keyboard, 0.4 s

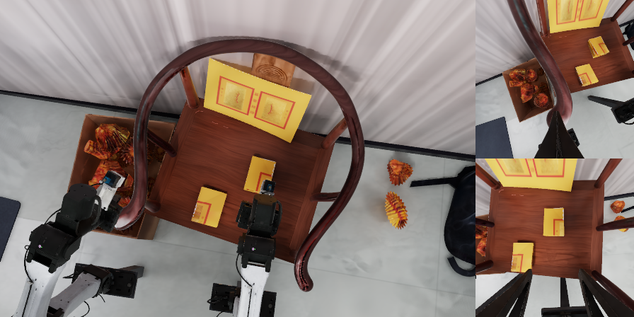R 62 1154 102, 5 88 46, 96 8 -26, 70. L -319 1054 118, 29 84 46, 85 0 -52, 0. Camera 1374, 0 98 21, 100 0 0

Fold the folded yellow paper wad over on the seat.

R> d9 r9 s3 l1
